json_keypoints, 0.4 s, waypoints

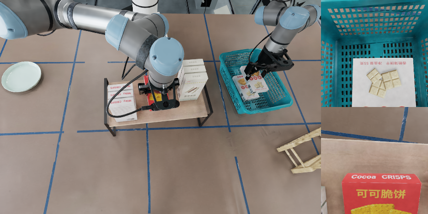R 511 33 199, -26 -3 -97, 12 -99 0, 76. L 397 523 106, 17 2 -99, 11 -99 0, 76. Camera 849 -7 798, -41 8 -91, 7 100 5
{"right": {"points": [542.0, 36.5, 315.0, 505.4, 80.7, 199.2, 517.2, -14.2, 198.8]}, "left": {"points": [376.8, 520.5, 223.8, 402.5, 475.2, 105.5, 391.8, 570.4, 105.5]}}

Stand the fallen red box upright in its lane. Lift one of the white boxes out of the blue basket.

{"right": {"points": [543.7, 37.8, 326.0, 507.4, 81.6, 210.0, 518.1, -13.4, 210.2]}, "left": {"points": [375.8, 520.9, 262.6, 402.1, 475.9, 144.4, 390.1, 570.8, 144.3]}}
